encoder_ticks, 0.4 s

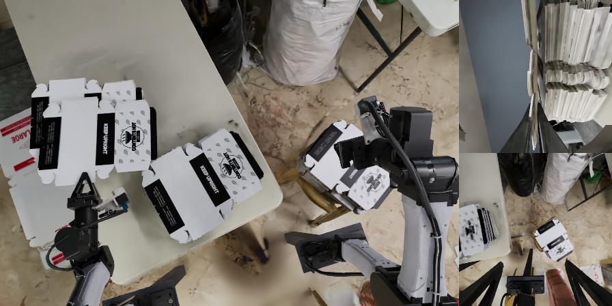R joints -14 76 99 -85 -5 -12, 266 -357 306, 48 -1 -88, -1 -100 1, 92. L joints 12 85 22 58 21 98, 399 335 172, 99 -15 -7, -5 11 -99, 7. Camera 165 -19 1028, 22 -5 -97, -28 -96 -1
1893,2913,3172,1077,1990,1915,92,2183,3016,2302,2710,2283,3158,7

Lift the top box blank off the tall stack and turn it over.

1893,2913,3172,1077,1990,1915,92,2198,3112,2251,2886,2311,3103,0
